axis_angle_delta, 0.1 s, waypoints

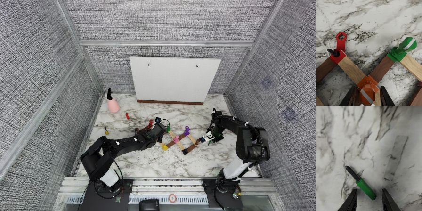R 283 -319 16, 0 0 -100, 91 41 0, 37. L 300 67 78, 64 -15 -75, -25 -97 -1, 36. Camera -124 59 886, 64 0 -77, 0 -100 0

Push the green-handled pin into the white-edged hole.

right position: 0.0 0.1 0.0; rotation: 0.27 0.88 -0.38 0.1; gripper: 1.6
left position: -0.1 0.0 0.0; rotation: 0.04 0.75 0.66 0.2; gripper: 1.5
